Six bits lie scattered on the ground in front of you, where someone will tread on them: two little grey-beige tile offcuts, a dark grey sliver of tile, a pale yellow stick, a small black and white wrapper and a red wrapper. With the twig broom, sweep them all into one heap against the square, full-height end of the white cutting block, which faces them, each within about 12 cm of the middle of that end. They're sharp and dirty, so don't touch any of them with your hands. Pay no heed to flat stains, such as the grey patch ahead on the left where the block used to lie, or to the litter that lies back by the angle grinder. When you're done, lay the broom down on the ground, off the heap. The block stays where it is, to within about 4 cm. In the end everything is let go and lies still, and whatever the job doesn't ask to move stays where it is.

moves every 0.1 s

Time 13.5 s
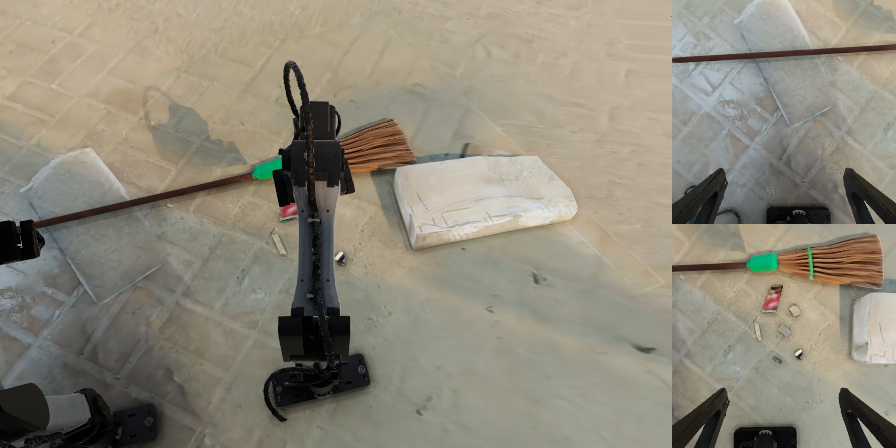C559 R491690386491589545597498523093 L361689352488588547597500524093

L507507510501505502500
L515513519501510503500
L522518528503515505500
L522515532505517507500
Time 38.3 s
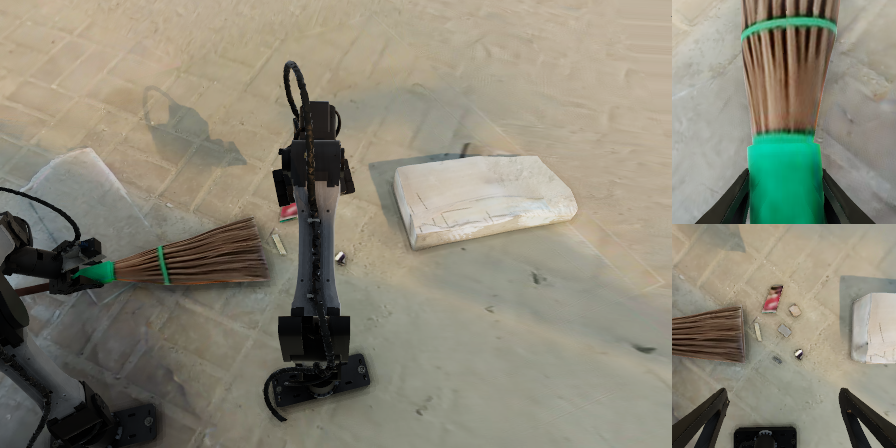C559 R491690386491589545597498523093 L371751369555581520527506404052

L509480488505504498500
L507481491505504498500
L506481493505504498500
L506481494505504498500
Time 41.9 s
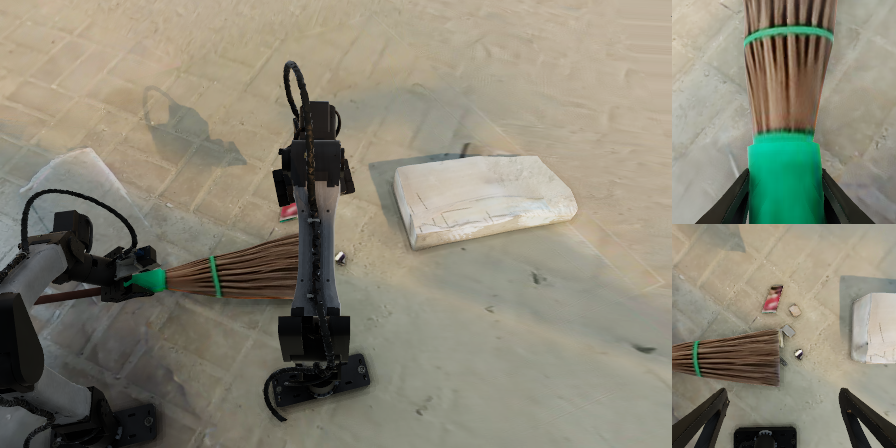C559 R491690386491589545597498523093 L404746361557581517522505403052

L536502500503492506500
L535502502504491506500
L535502506504490506500
L535503507505489506500
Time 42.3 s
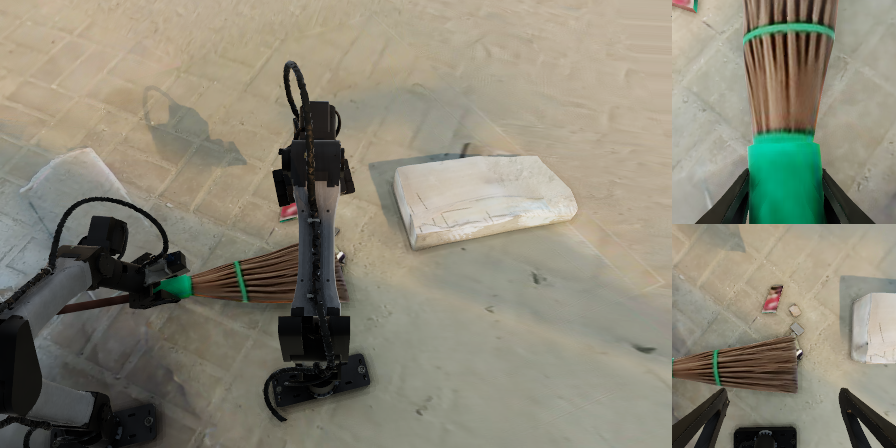C559 R491690386491589545597498523093 L419746358555582517525503403052

L535503510505489506500
L535502512506488506500
L535502515507488506500
L536502517507488505500
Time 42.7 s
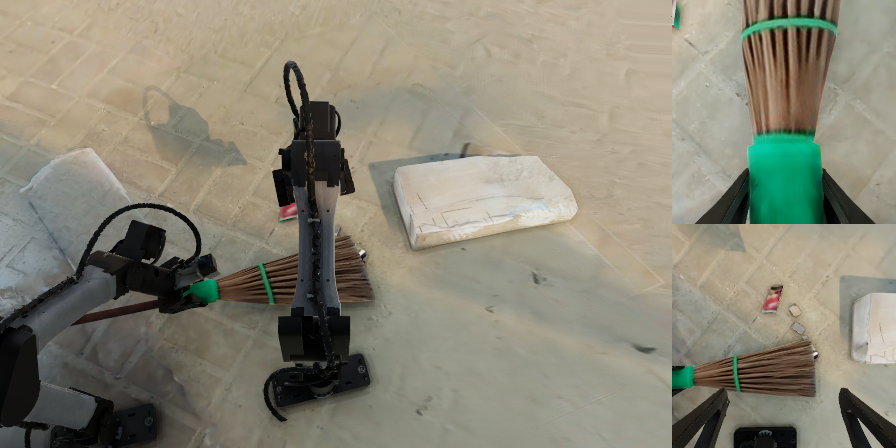C559 R491690386491589545597498523093 L433747356552584517528502404052

L537503520508487504500
L537503524508487504500
L540501528510487503500
L542496532512487502500
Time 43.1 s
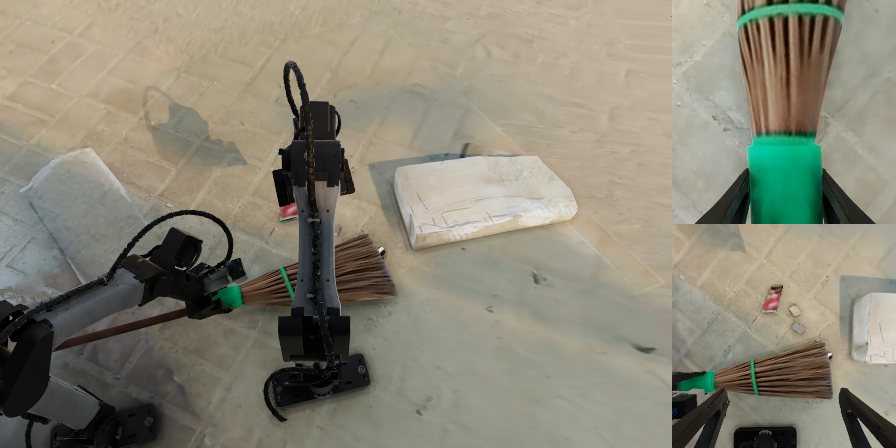C559 R491690386491589545597498523093 L445751354548587515533498406052

L535492534513488500500
L528490536514489499500
L523488538515490499500
L509486535516492498500
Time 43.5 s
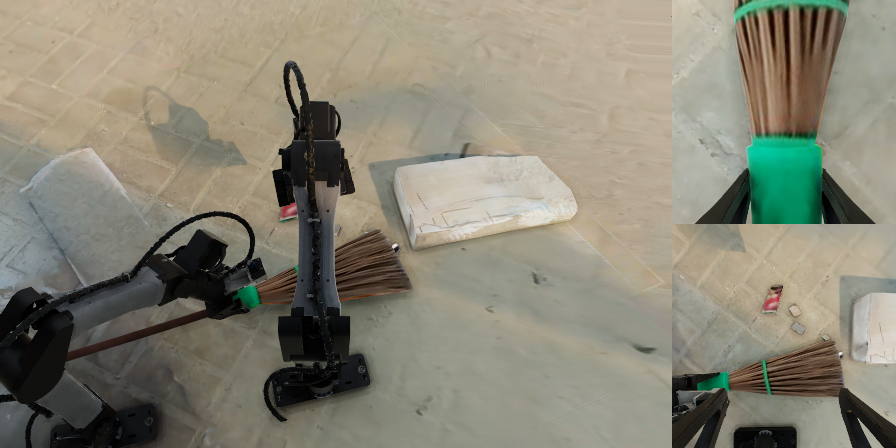C559 R491690386491589545597498523093 L453752355545588515536498407052

L496484532516493497500
L479482527516495496500
L466481522516497496500
L457479519517498496500
